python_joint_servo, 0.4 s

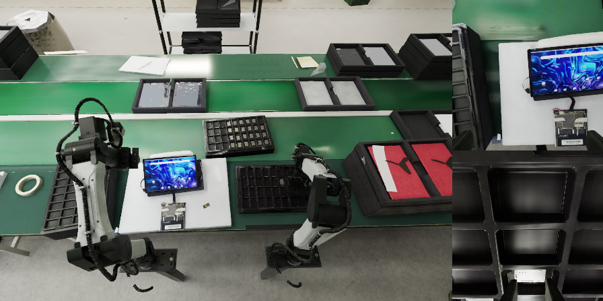R joints -9 97 57 -51 0 81, 269 -322 33, -2 0 -100, -100 -1 2, 24. L joints 14 78 98 -84 5 12, 275 332 306, 45 1 -89, 0 -100 -1, 94. Camera -146 -5 990, 55 -2 -83, -3 -100 1
right.servo_j([-0.153, 1.685, 0.991, -0.895, 0.000, 1.405])
right.gripper.move(0.024)
left.servo_j([0.237, 1.354, 1.705, -1.464, 0.090, 0.217])
left.gripper.move(0.094)

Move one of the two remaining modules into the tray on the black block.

right.servo_j([-0.156, 1.694, 0.989, -0.888, 0.000, 1.402])
right.gripper.move(0.036)
